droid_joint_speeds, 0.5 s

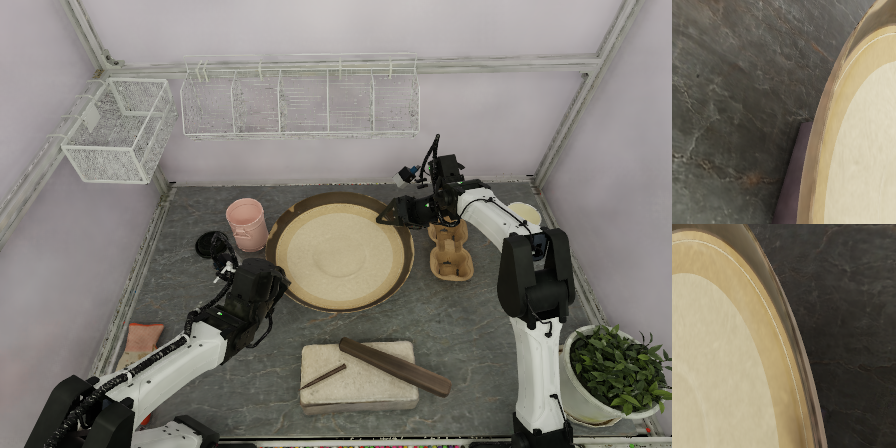R joints 12 130 108 -37 -45 8, 506 -78 125, 21 77 -61, 38 -64 -67, 50. L joints -26 70 34 -1 -15 -67, 336 188 134, 79 -10 -60, 42 -63 66, 49. Camera -115 37 877, 63 1 -78, -1 -100 -2

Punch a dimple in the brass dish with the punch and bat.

[-0.21, -0.25, -0.18, -0.22, -0.10, -0.38, 0.38, -0.12, -0.42, 0.08, -0.55, 0.04, 0.18, 0.45]
